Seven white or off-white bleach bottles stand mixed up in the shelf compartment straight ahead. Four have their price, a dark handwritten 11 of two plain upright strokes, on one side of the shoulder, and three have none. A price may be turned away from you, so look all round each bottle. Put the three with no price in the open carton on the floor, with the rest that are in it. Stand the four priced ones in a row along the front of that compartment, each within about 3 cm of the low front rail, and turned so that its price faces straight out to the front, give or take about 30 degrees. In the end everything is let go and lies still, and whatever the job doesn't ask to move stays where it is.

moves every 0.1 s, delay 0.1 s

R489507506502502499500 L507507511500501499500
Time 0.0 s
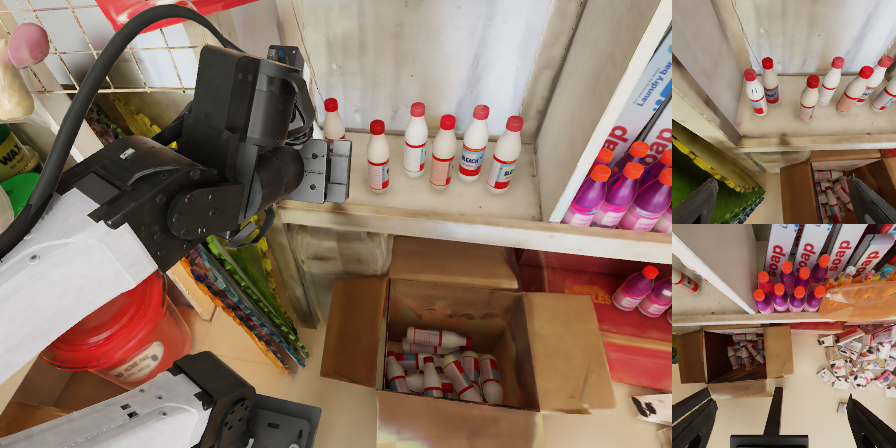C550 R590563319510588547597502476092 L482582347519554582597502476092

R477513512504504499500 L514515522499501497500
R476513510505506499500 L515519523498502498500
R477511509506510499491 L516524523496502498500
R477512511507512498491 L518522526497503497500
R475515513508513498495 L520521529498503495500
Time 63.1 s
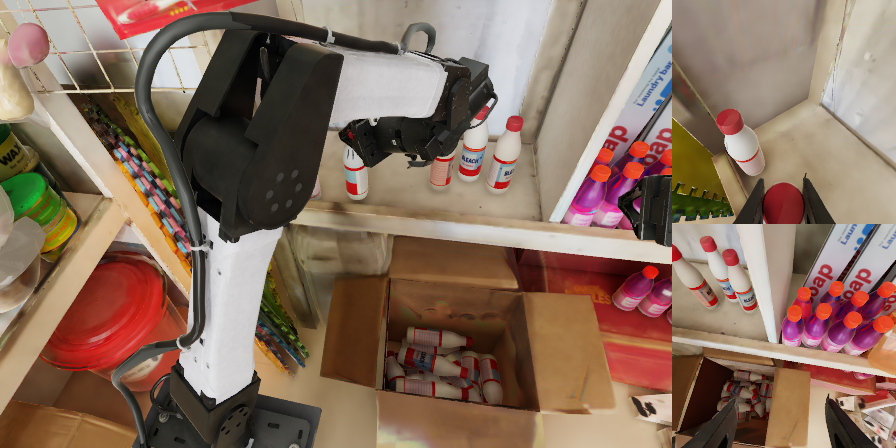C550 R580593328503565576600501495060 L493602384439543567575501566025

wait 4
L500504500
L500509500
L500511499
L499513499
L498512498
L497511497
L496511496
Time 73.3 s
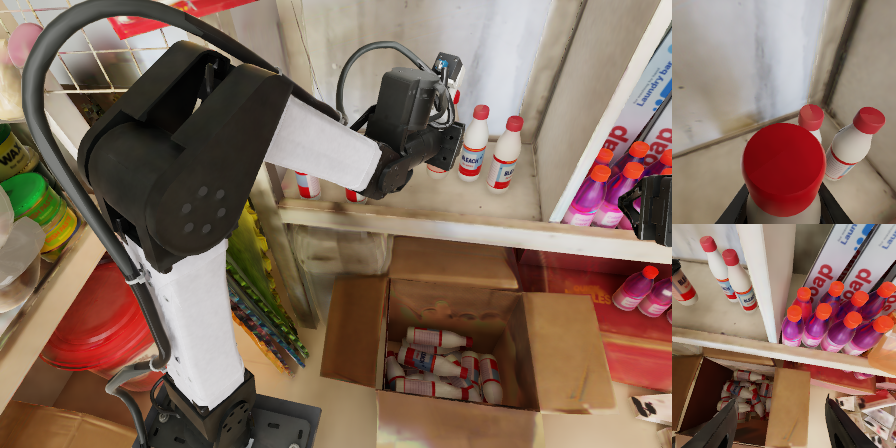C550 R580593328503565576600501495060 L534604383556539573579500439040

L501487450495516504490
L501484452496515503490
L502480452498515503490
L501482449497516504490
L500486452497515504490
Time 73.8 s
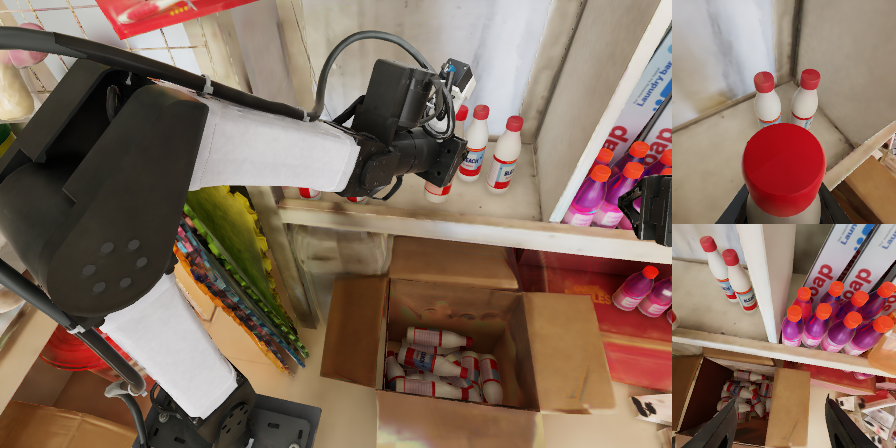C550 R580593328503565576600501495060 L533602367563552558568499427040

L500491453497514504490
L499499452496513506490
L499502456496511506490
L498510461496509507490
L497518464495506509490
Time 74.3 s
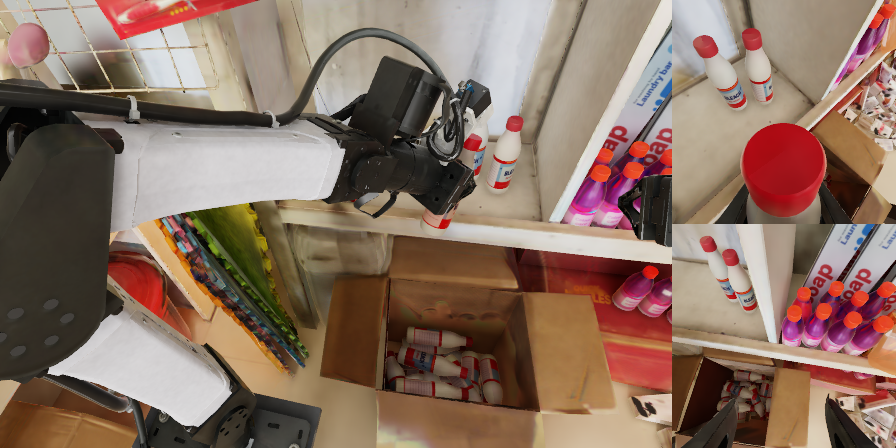C550 R580593328503565576600501495060 L532603351565563543556499417040

L495525464494505511490
L495530469495503512490
L494534476495501513490
L493541479494500514490
L493548483493499515490
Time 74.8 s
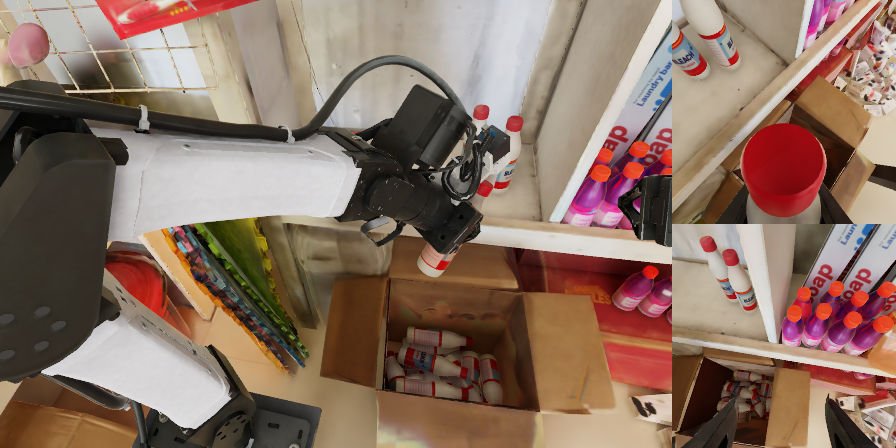C550 R580593328503565576600501495060 L532613339557576531549498413040

L494548486493499515490
L494549488493499515490
L495532492495498510490
L498527495496498509490
L501528496496499509490
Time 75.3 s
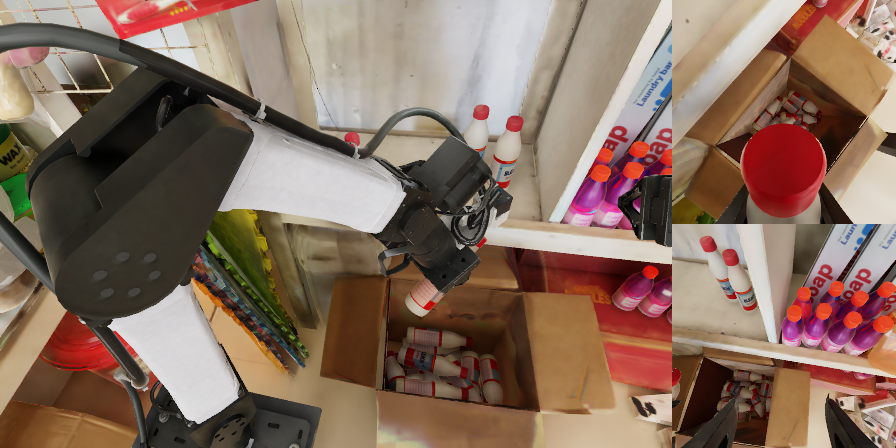C550 R580593328503565576600501495060 L531631334542588521548499412040

L502536495495499511490
L502526496497499509490
L503525497498499509490
L505526498498499509490
L504535497496499511490
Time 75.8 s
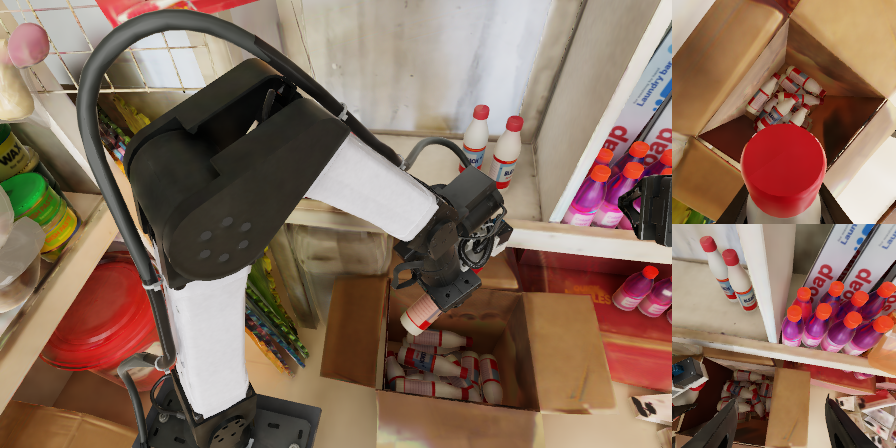C550 R580593328503565576600501495060 L530645332529595513547498412040

L501527496497499509490
L502527498498500508490
L504529499499501508490
L503536499498502510490
L500539501501506508490
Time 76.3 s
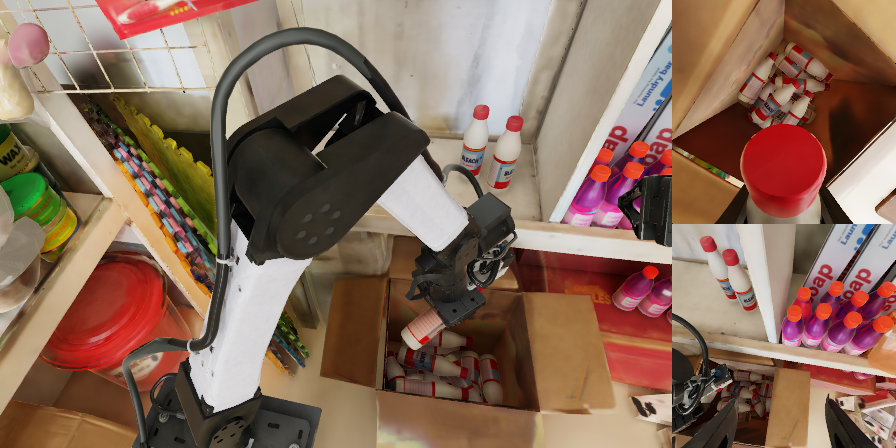C550 R580593328503565576600501495060 L531662331515599505546498411040

L500538506504510504490
L502527507506511502490
L500527510508514501490
L500529515511517500490
L497522511509514501490
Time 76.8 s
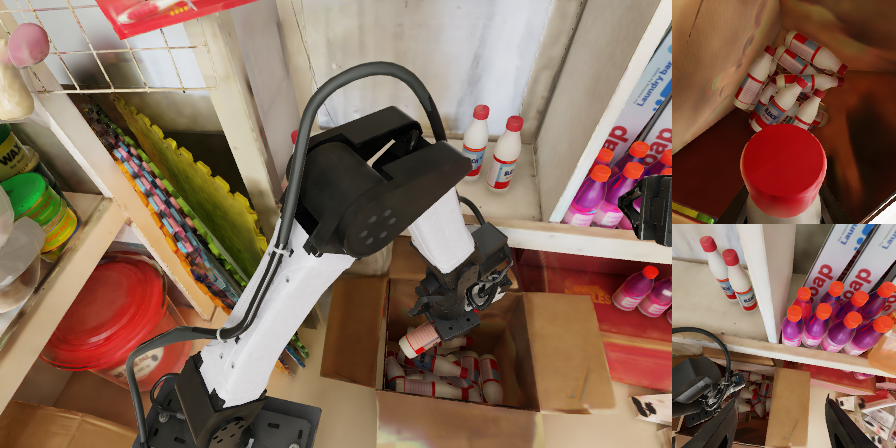C550 R580593328503565576600501495060 L533677333514599507535502406040

L490526509510515505490
L491530514512517505490
L489525510510513505490
L486528510510514508490
L492529516513516507490
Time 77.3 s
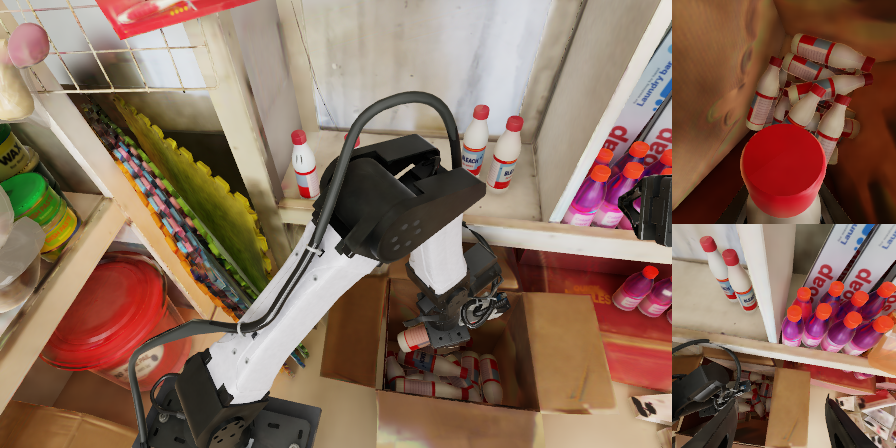C550 R580593328503565576600501495060 L533689336515598516516513402040

L493522513511513507490
L491525513511514509490
L496527518514515509490
L498520516512512507490
L493523512510511510490
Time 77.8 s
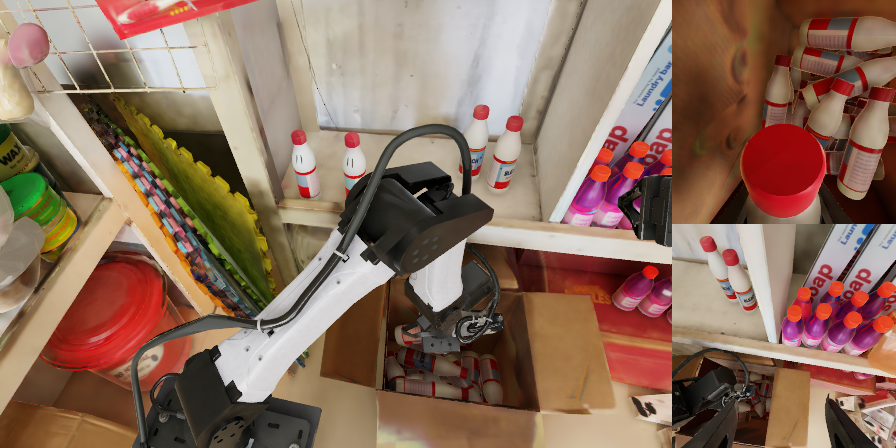C550 R580593328503565576600501495060 L532702341513596525496526404040

L495525513511511510490
L498528513510508507490
L495529508507506507490
L495522505505503505490
L498515505504501502490
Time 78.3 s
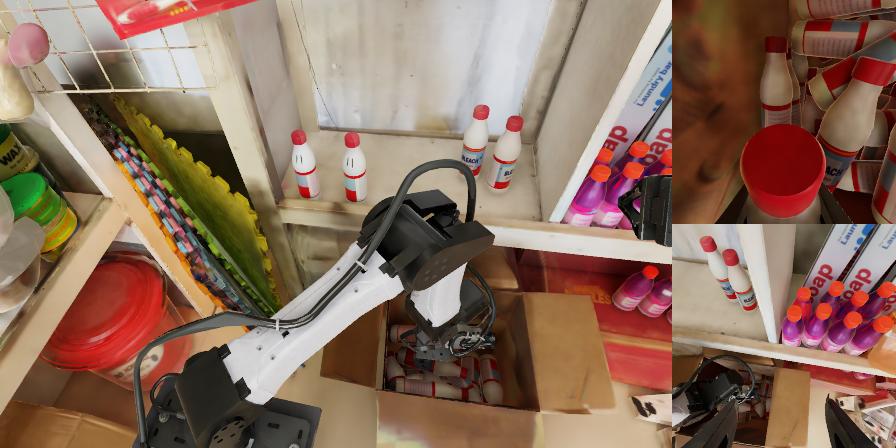C550 R580593328503565576600501495060 L530715344508595531483532407040

L500509504504500501490
L500507504503500501490
L499503503503500501514
L499500503503500501513
L499498503503500501509
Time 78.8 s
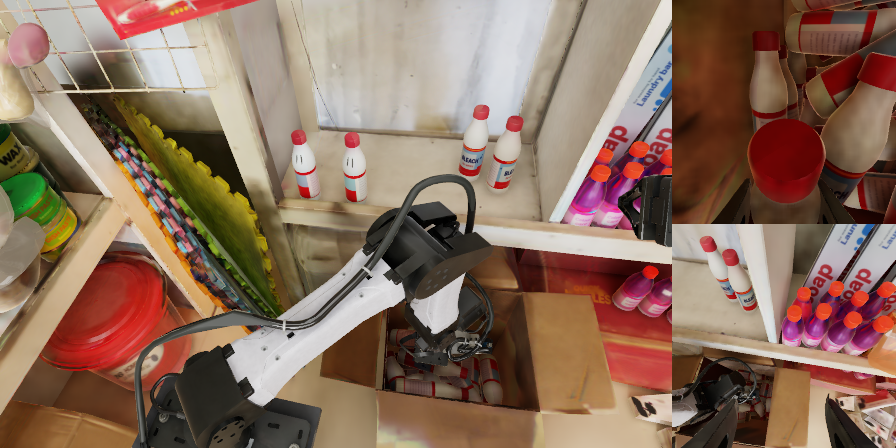C550 R580593328503565576600501495060 L530719344508594532482533407047

L499498502
L498499501
L498499501
L498487500
L498475499
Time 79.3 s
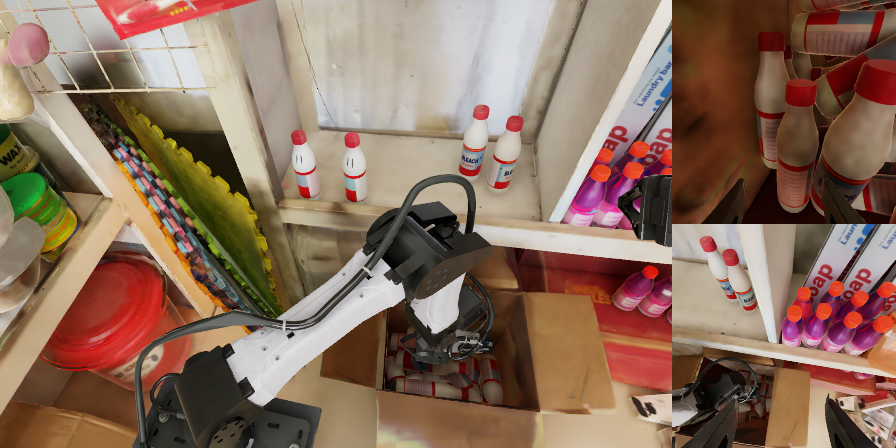C550 R580593328503565576600501495060 L530719345508594534482535408052

L499462495497496498500
L508450496496492492500
L516445496494487488500
L514448491490484487500
L510451486487482487500
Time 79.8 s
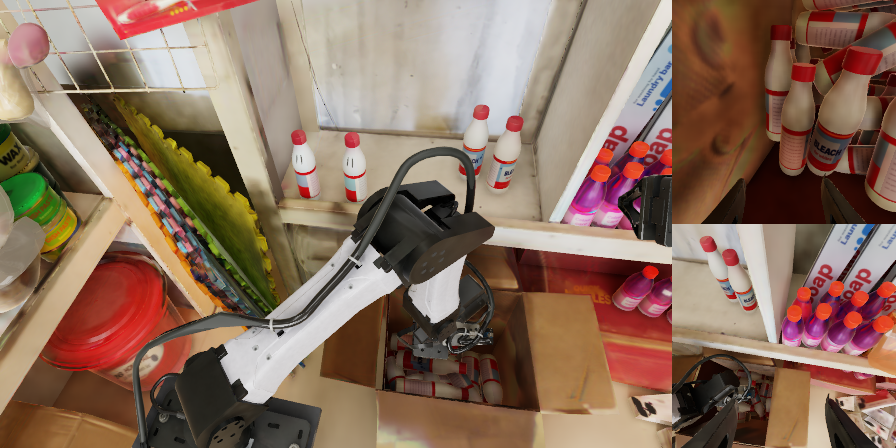C550 R580593328503565576600501495060 L528707343507595531488532406052

L508453484486481488500
L508452483486480489500
L509452484487479490500
L509454485488480491500
L508457486489481492500
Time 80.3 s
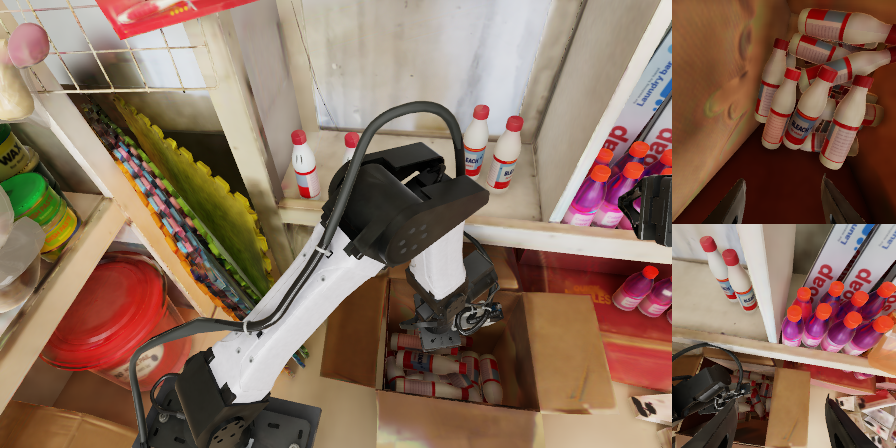C550 R580593328503565576600501495060 L529691338508598519511518402052

L506470489491486493500
L505481492494490494500
L502489493496494496500
L500491494497496497500
L501490495497497498500
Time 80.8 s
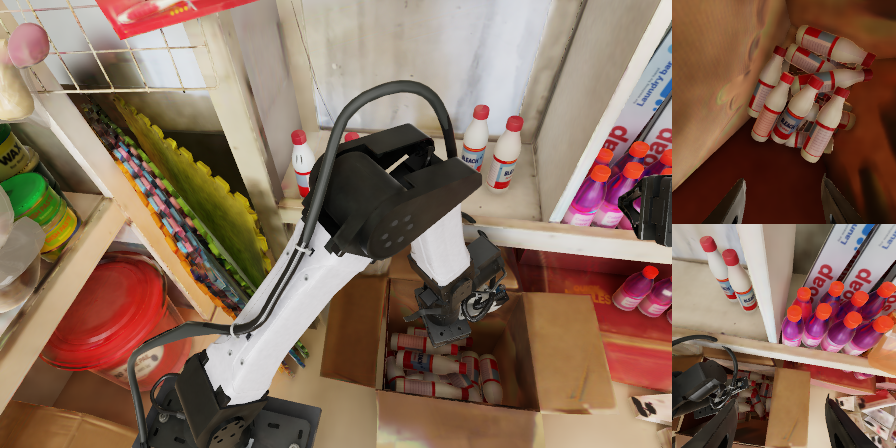C550 R580593328503565576600501495060 L530684336510598514524511404052

L501490496497497498500
L503491498498498497500
L503493499
L501497498
hold
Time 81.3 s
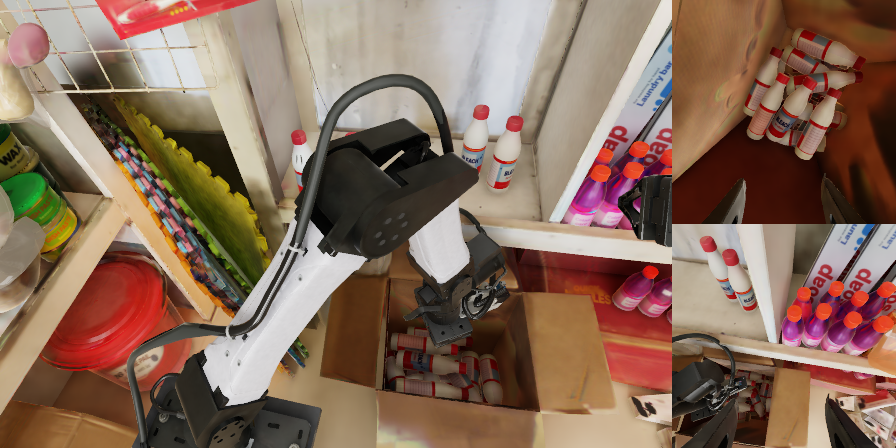C550 R580593328503565576600501495060 L531682334512599512526508404052

hold
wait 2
L500487496498495501500
L499475492495490501500
L496464493496486498500
L494460493498484494500
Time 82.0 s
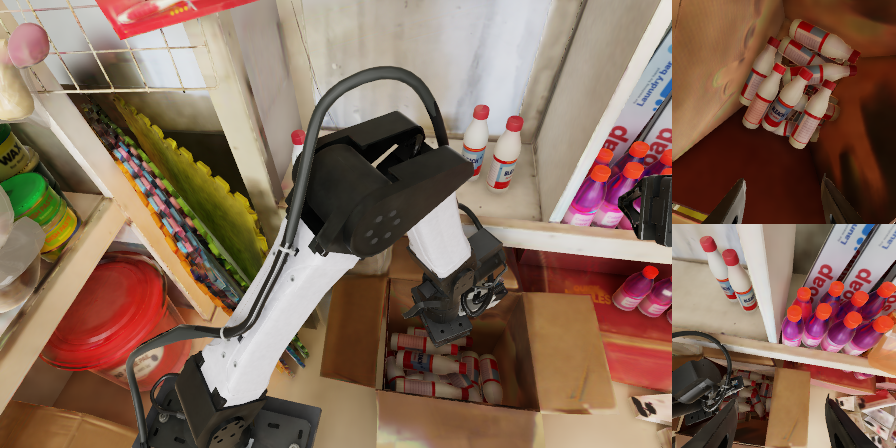C550 R580593328503565576600501495060 L529677333509599509532505405052

L491470492499486495500
L482475493500487495500
L475476495502487494500
L472474497504488493500
R490501507500505500500 L473472501506487492500
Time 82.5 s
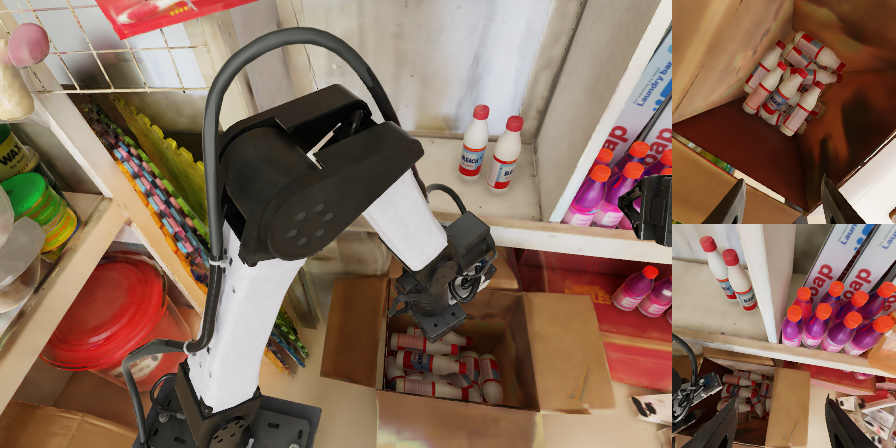C550 R580593328503565576600501495060 L523663329517598512547503412052

R480502514501509500500 L472472501506487492500
R477504517501513500500 L470474501506487493500
R481508519499519500494 L469473502507487493500
R483510522499523500494 L469473503508487494500
R485506525501525500500 L469473503508487494500
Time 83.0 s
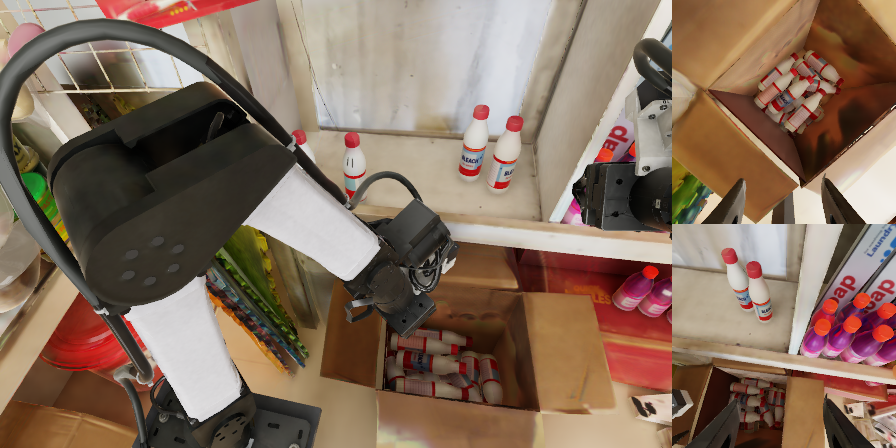C550 R568594335506565576600500492056 L512649328528593523560501420052

R489496530504527499500 L468474504508487495500
R490489535506528499500 L466474503508487496500
R491488536507527499500 L466475502508487496500
R493490537507526499500 L466475503509487496500
R494492538507525498500 L465475503509487496500
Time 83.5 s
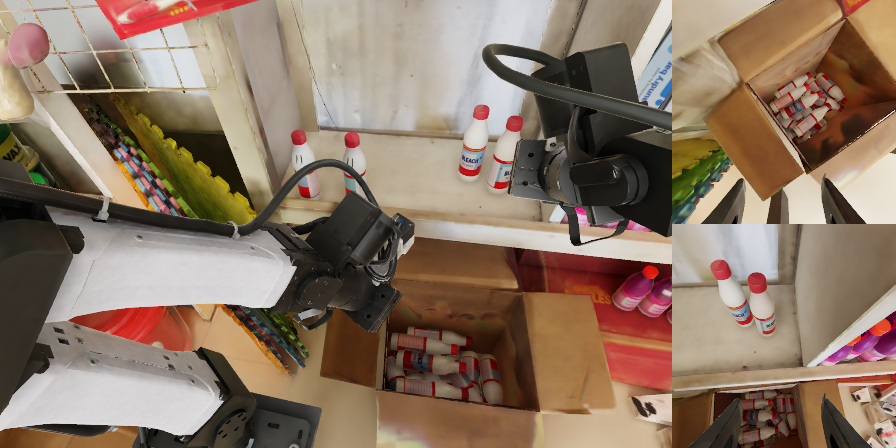C550 R558596348525565571595498468054 L500635327535586537572501430052

R494494538506524498500 L466476503508487496500
R495496538506523498495 L467476504508487496500
R496497539507523498495 L466475503509487496500
R497497538507521498500 L467477503508487497500
R498497531507518498500 L469478503508488497500
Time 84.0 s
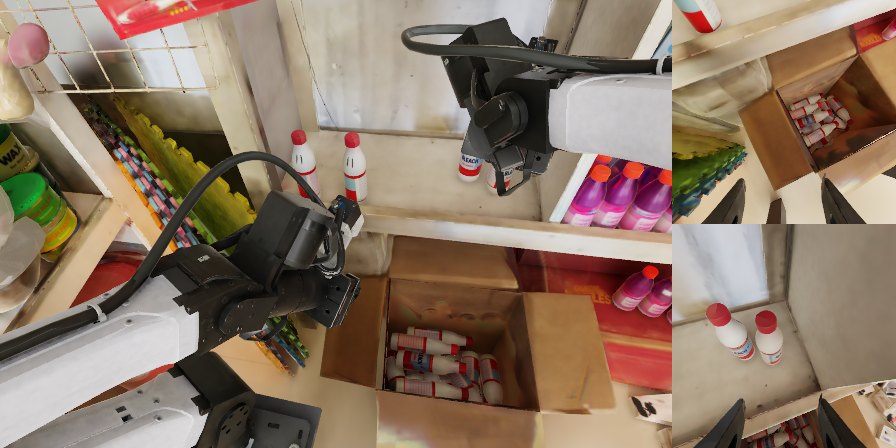C550 R553597365544564564584496446050 L488623327537576553582500443052

R499496523506514498500 L473481503507489498500
R499495516506511498500 L477482503506491499500
R499495513505509498500 L481484503505493500500
R499497510504508498500 L484485504504494500500
R500497507503506498500 L488484504505496500505
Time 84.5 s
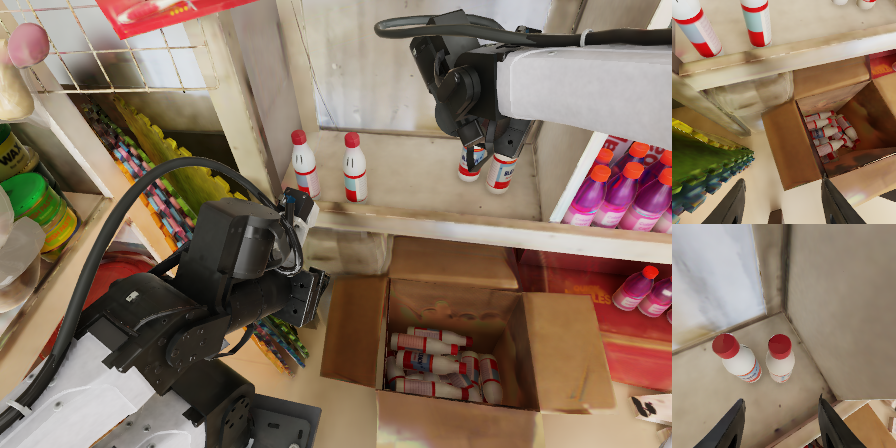C550 R552598373552561559576498435050 L478616327533569564589499455052

R500498504503504497500 L491483504505498500505
R500497503502503497500 L494483503504499500500
R500498502502502497500 L495483503504499500500
R499498502502502497500 L495483503504500500500
R500499502501502497500 L494482503504499500500
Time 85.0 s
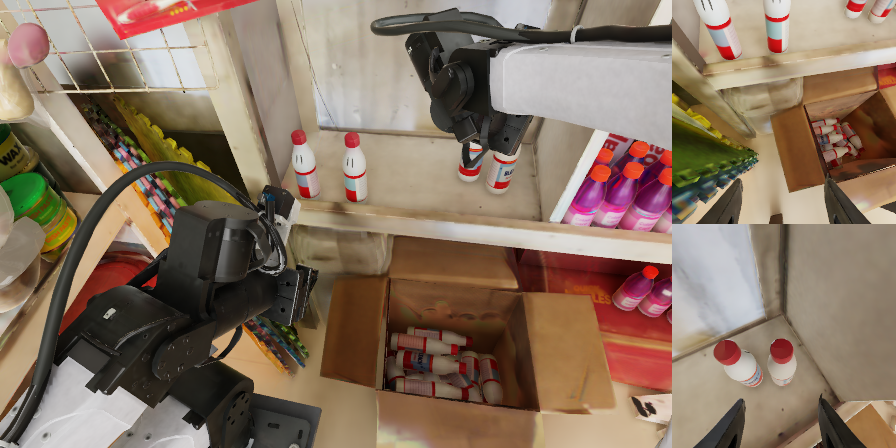C550 R552597374554560558574499433050 L474614327531566568592498460056

R500499502 L496484503503500501500
L499486503503501501500
L499488502502501502500
L499489502502501502500
L500489503502501502500
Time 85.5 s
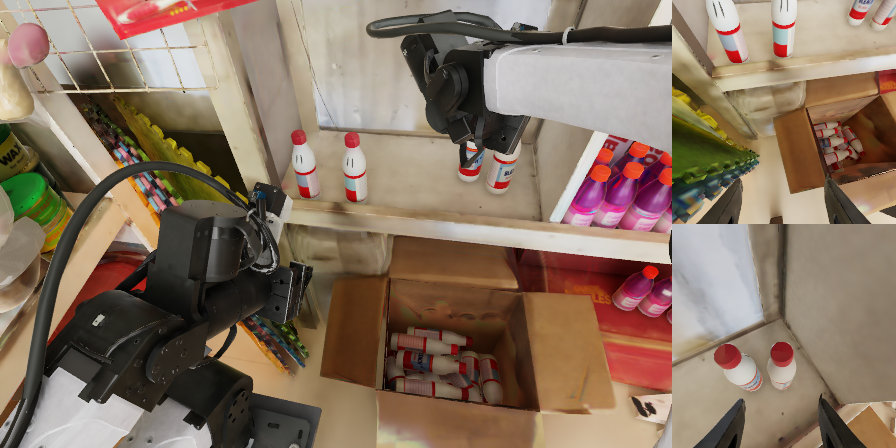C550 R552597374557558558573498431050 L473612327531565569592498461056

L500488503503501501500
L500492502
L499497502
hold
hold
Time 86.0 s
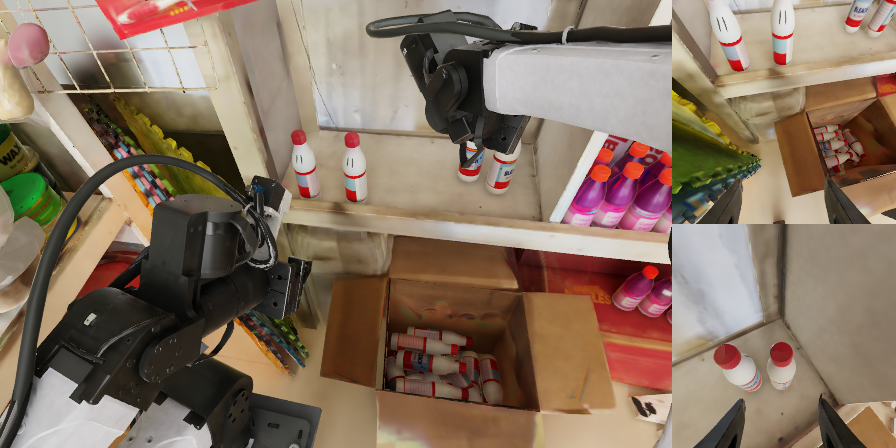C550 R552597374557558558573498431050 L473609327531563571592500460056

hold
hold
hold
R507509509
R516518518
R514518515
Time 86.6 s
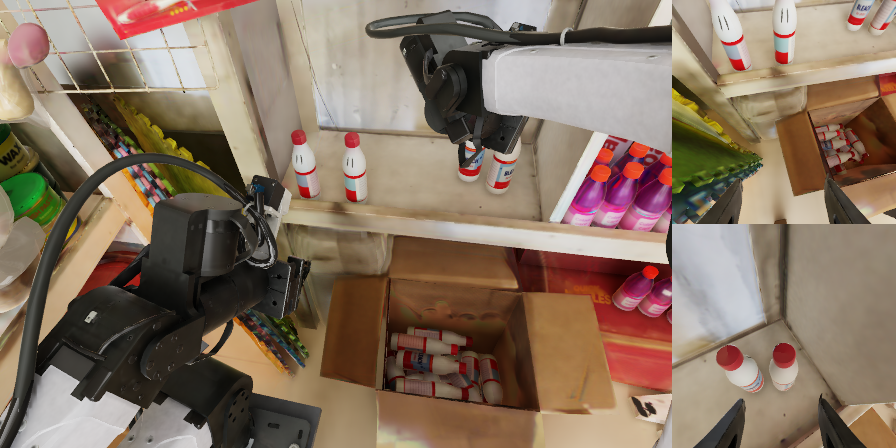C550 R552597376557557559573500431050 L472609328530564571592500460056

R519521512496499500500
R518522514497498500500
R519524514497498500500
R519527511495498499500
R514524506494497500500
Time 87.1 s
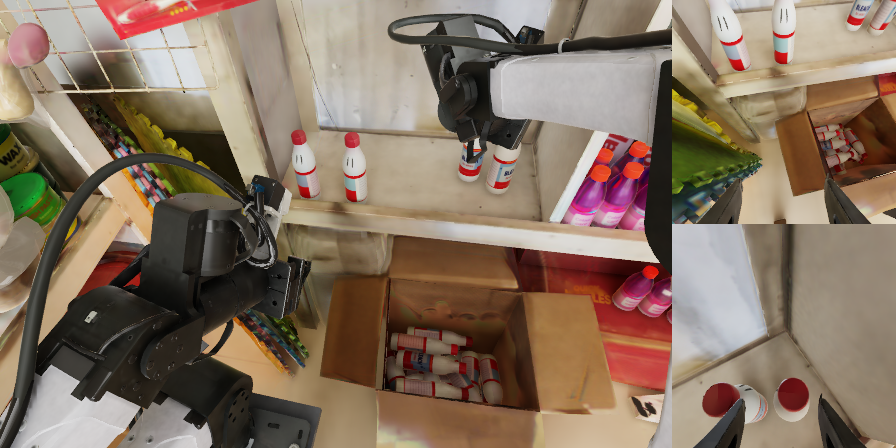C550 R558602383557556560572502430050 L472609327531564571592500460056

R510520503494497500500
R507515500495498500500
R505512499497498500500
R504510499497498501500
R505509498497499501500
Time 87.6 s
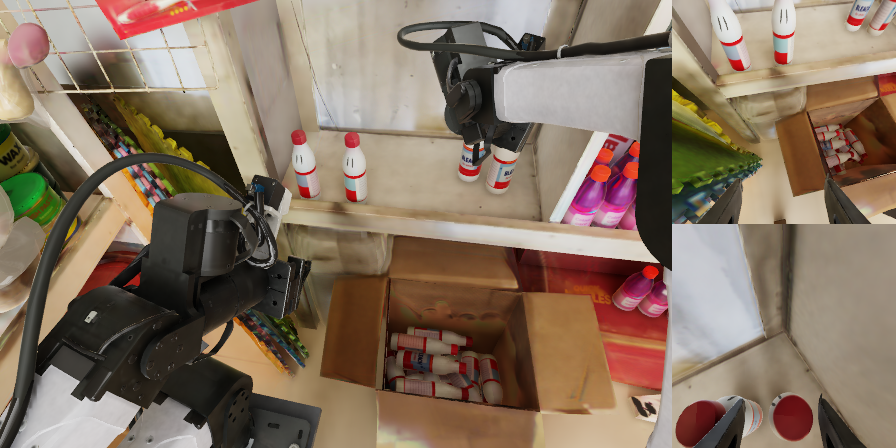C550 R561606386557557560573500431050 L472609328531564571592500460056

R505510497497499501493
R505510497497499500493
R504509497497499500486
R502505498498499500486
R500502500499499500486
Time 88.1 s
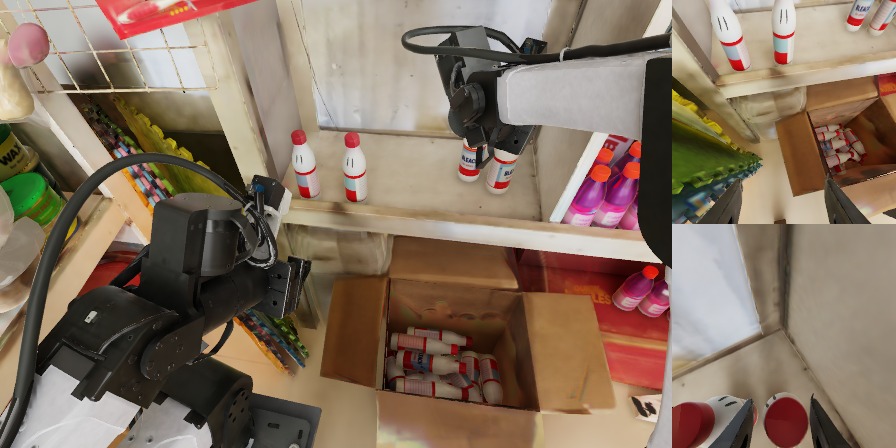C550 R562608385556558559573498432034 L472609328531564571592500460056

R500501500500500500486
R500500500500500500486
R500500500500500500486
R500500500500500500493
R500500500500500500493
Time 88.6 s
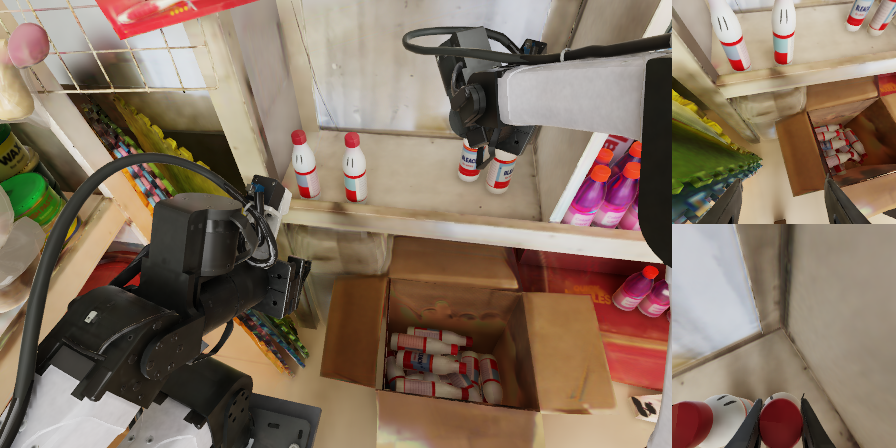C550 R562608385556559559573498432024 L472609328531564571592500460056

R500491500500500500493
R500483500
R499474500501499500490
R498466501502497501490
R494464502504491501490
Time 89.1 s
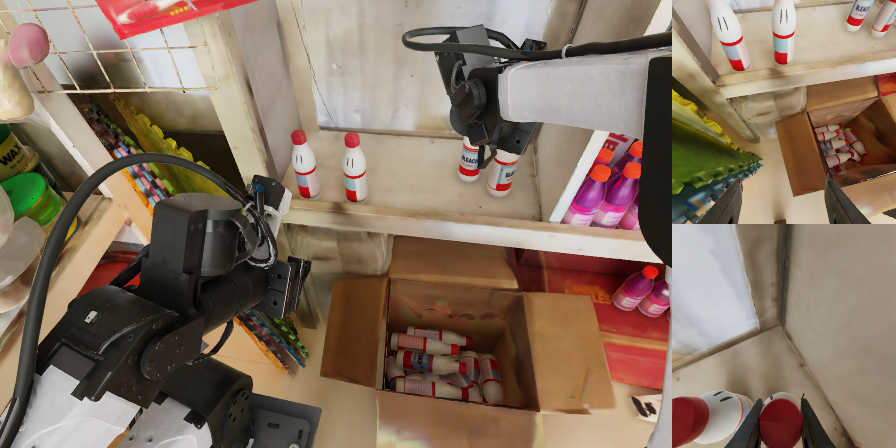C550 R562608384556561557574495433024 L472609328531564571592500460056

R491463502505485501490
R488465499506480501490
R487473495504476500490
R485480493502473500490
R483483493500472499490
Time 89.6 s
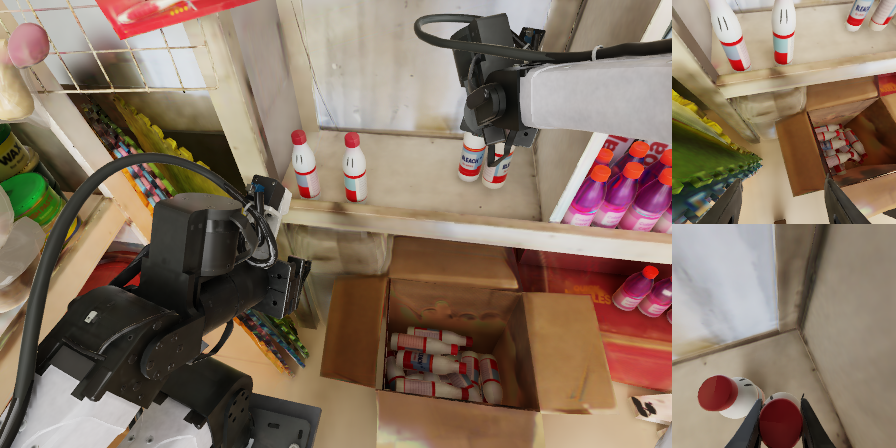C550 R558604384542560569586498449024 L472609328531564571592500460056

R481483494501471500490
R480480496502470500490
R478480496503470501490
R476480496504469501490
R472480496504469501490
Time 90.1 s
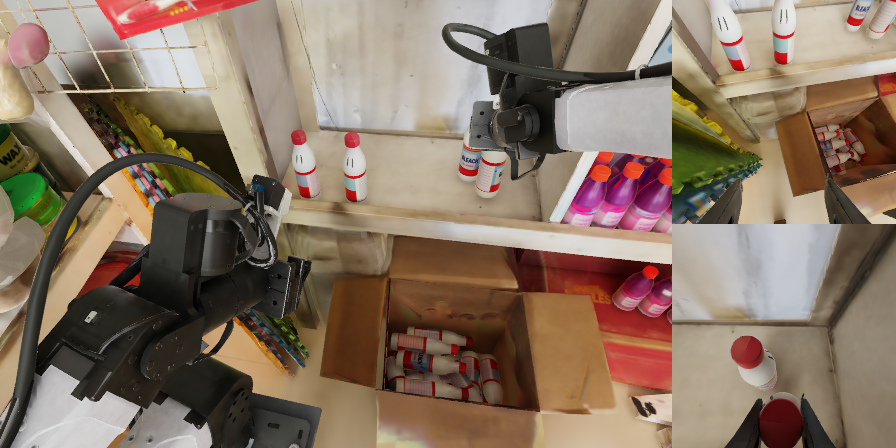C550 R554605382517562577598498481024 L472609328531564571592500460056

R469480496504469501490
R467478497505469502490
R466477498505468502490
R465476497505468502490
R465476497506468502490
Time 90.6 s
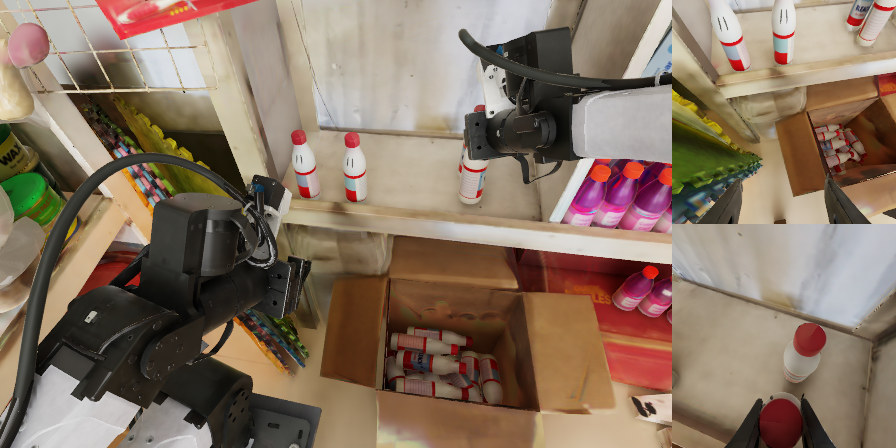C550 R545606380488564576599499516024 L472609328531564571592500460056

R464476498506469503490
R463475500506469503490
R462476501506469503490
R462479502505468503490
R462483500505468503490
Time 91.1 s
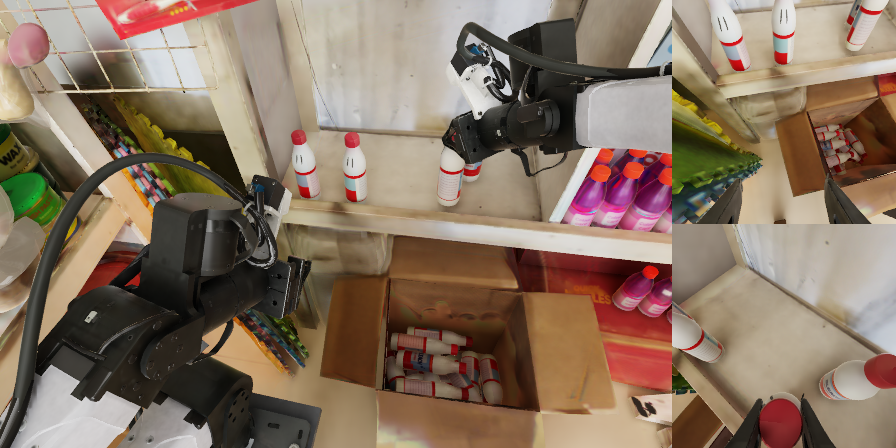C550 R535605379464563569589501546024 L472609328531564571592500460056

R462482500506468503490
R463480499506469504490
R464479500506471504490
R469478500507476504490
R473481500507480504490
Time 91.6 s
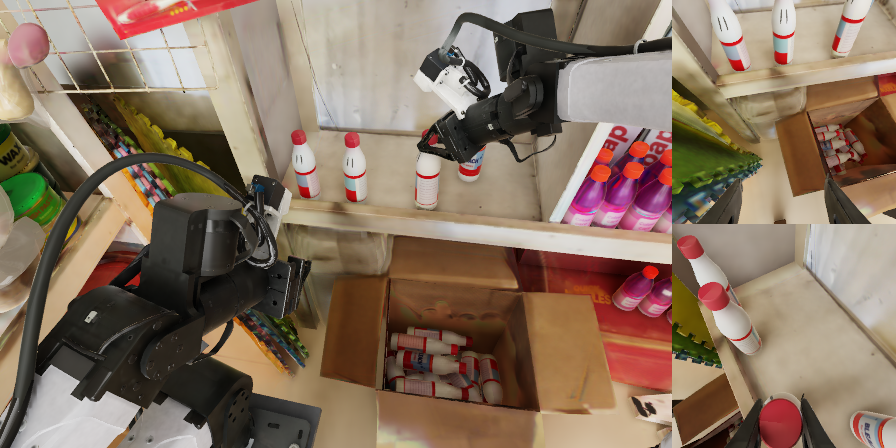C550 R523606378440564549566504575024 L472609328531564571592500460056

R477484499506483504490
R478486499505485504490
R478487499505486504490
R480487499505489504490
R482489499504491504490
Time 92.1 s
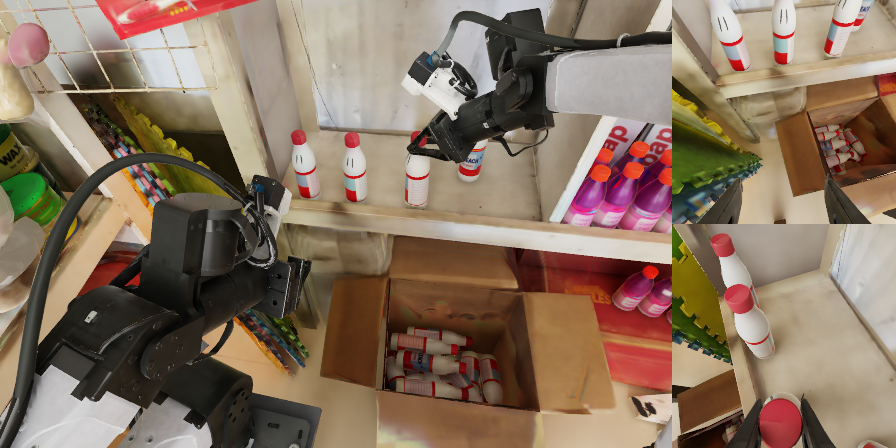C550 R519607378433562541554503584024 L472609328531564571592500460056

R485490500503492504490
R486489500503493504490
R487487501503494503490
R488485500503495503490
R489485500503496503490
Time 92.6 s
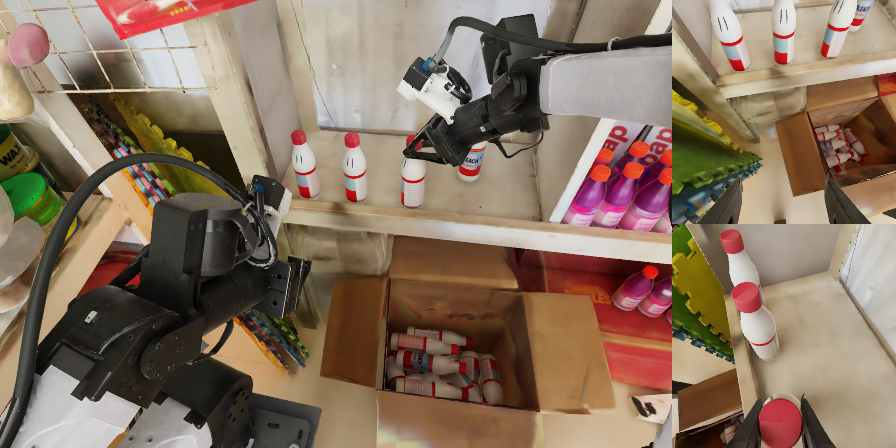C550 R518608377431562538550502587024 L472609328531564571592500460056

R489486500503496504490
R489486500503496504490
R490486501503497503490
R493489501502498502490
R497493501
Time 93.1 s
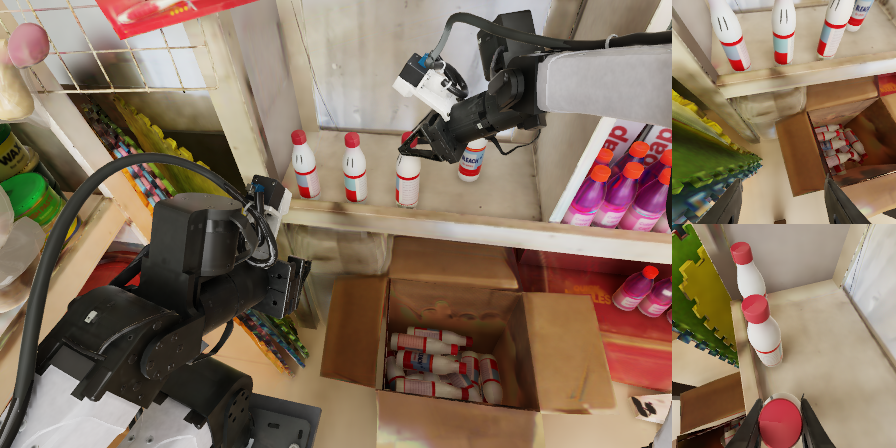C550 R516606377429559537547502588024 L472609328531564571592500460056

R499497500
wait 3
R501503500
R501506500
R501508500
R501512499
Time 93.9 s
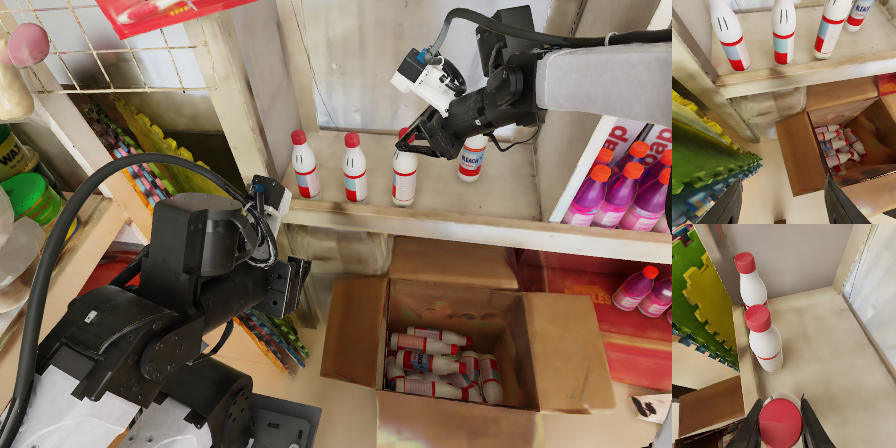C550 R515604378428558538547501589024 L472609328531564571592500460056

R501515497
R501517496
R502518495496500499490
R502517495497500499490
R501516496497500499490
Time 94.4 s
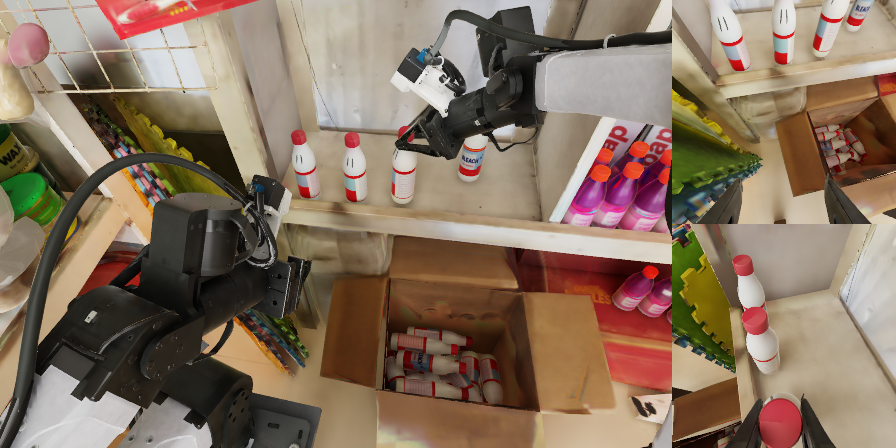C550 R515604379428557539547499588024 L472609328531564571592500460056

R502515495496500500490
R502515495496500499490
R502515496497500499490
R502513496
R501508498
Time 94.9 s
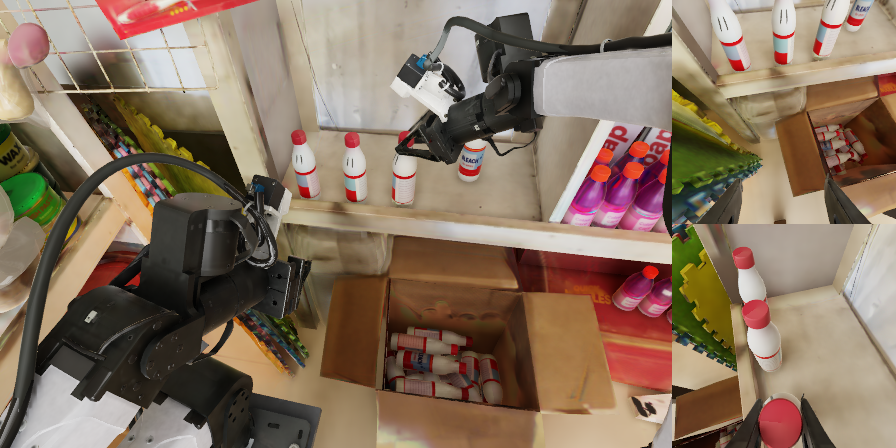C550 R515607378428558537546501589024 L472609328531564571592500460056

R501502500
R501501501500501500514
R501501500500501500506
hold
hold
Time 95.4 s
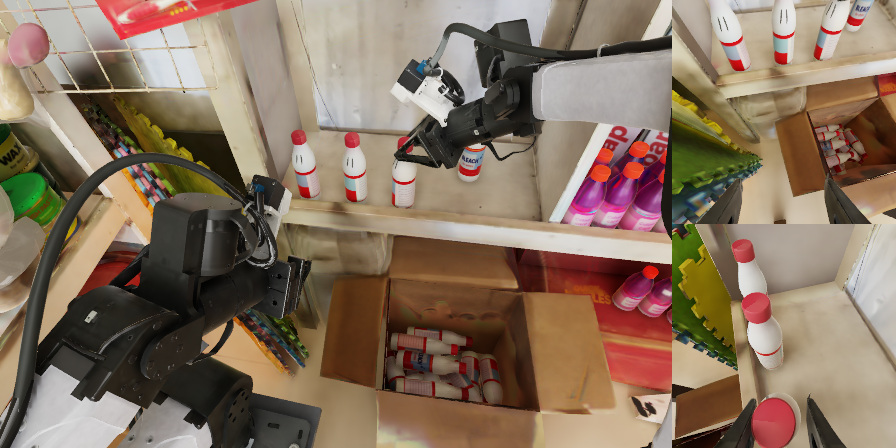C550 R515608378428558537546501589031 L472609328531564571592500460056

hold
hold
hold
R501499501500500500524
R501499501500500500524
R500499501500500500511
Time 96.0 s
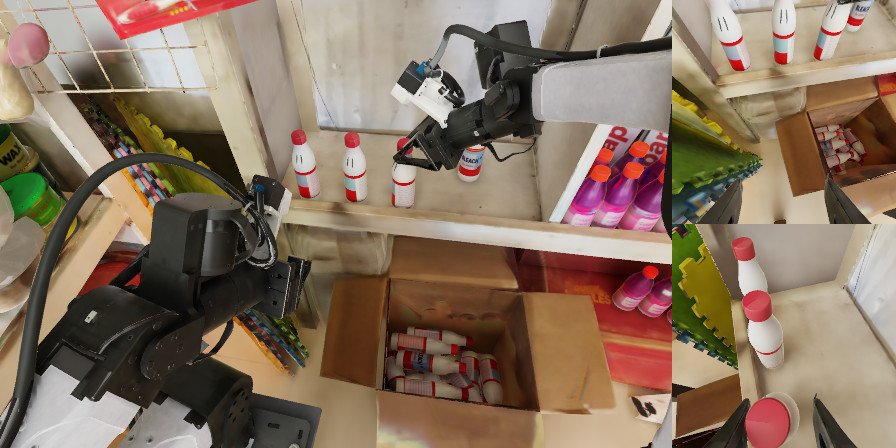C550 R515608377428558537546502589048 L472609328531564571592500460056

hold
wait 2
R501499501500507500500
R501499502500514500500
R502500500499521499500
R501493499499525499500
